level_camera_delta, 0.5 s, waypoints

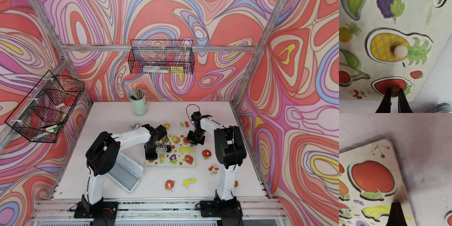R 145 872 477, -19 98 -4, 93 17 -33, 0. L -106 870 387, -5 99 -9, 14 -8 -99, 12. Camera 895, 0 76 65, 100 0 0

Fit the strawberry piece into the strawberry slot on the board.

R509464495503498497500 L502482500501506499512
